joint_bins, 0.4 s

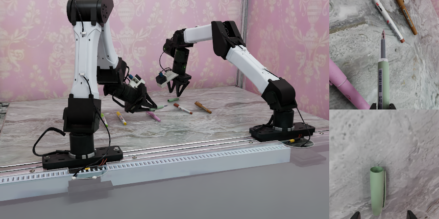R joints 16 150 140 -67 -1 -98, 531 -145 40, 21 9 -97, 89 40 23, 41. L joints -26 106 44 16 45 -16, 298 25 45, 12 -84 -52, -53 -50 68, 10. Camera -898 383 376, 91 -31 -26, -32 -95 0

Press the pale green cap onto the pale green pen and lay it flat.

128 129 124 132 128 128 115 128 129 127 130 128 127 0
